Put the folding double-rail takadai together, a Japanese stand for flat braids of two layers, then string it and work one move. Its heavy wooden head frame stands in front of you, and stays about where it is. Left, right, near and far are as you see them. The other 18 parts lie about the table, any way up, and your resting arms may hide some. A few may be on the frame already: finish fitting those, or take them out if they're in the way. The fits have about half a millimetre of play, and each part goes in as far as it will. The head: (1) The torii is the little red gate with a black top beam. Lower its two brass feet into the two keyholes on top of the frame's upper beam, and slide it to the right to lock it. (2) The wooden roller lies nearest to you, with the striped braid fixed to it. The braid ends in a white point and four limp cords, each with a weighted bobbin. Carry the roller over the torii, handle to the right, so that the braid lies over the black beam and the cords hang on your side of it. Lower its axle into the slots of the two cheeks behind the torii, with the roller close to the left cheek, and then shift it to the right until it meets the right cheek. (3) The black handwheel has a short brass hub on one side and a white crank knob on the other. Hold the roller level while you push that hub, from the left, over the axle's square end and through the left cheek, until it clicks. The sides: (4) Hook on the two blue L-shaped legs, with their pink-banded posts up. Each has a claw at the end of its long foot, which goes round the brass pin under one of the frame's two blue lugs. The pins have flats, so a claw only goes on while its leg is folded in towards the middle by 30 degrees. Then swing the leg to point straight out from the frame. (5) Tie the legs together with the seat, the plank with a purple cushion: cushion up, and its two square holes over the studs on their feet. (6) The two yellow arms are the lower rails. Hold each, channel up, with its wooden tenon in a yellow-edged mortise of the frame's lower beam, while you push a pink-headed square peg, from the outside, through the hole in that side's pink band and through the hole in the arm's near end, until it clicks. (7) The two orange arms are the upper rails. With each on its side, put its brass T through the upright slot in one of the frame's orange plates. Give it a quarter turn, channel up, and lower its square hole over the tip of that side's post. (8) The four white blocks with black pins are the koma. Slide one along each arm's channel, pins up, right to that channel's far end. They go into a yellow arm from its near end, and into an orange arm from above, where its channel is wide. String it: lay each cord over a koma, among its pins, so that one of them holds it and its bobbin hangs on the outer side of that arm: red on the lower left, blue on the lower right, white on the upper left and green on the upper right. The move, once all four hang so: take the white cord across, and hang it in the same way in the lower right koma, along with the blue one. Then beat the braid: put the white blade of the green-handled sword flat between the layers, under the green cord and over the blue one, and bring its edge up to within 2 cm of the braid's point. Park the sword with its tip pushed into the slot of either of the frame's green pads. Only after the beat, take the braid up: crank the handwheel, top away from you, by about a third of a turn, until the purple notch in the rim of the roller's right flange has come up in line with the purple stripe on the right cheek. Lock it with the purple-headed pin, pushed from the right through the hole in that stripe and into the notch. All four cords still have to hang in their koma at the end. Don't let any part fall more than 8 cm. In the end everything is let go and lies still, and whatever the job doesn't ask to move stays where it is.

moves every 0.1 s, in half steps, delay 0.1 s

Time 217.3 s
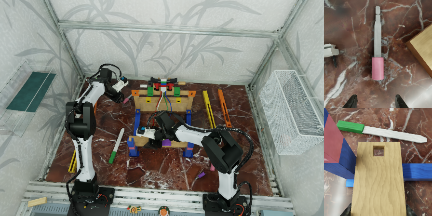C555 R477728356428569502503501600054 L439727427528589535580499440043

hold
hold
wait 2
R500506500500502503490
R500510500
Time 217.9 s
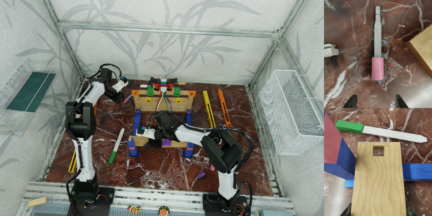C555 R476728357427569502503500600054 L439727427528589535580499440043

R501516499
R506526494497500503490
R514528491
R518528490
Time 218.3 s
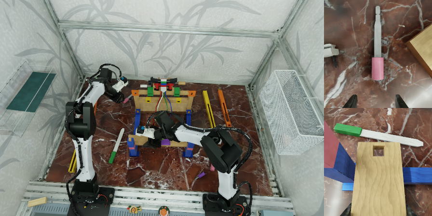C555 R475728358426567503503498600054 L439727427528589535580499440043

R521526487
R525526486493500499490
R530524487493500496490
R532522487493500496490
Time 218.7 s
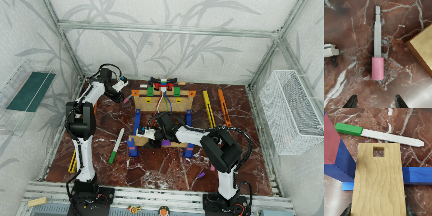C555 R476730357425566503502498600054 L439727427528589535580499440043

R528518489494500497490
R524514487494500497490
R520510489
R517508489
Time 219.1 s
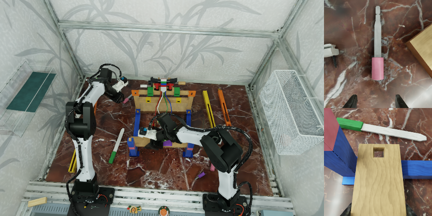C555 R478731357425566502502499600054 L439727427528589535580499440043

R517508489
R517508489
R516508490
R517508489
R516506490
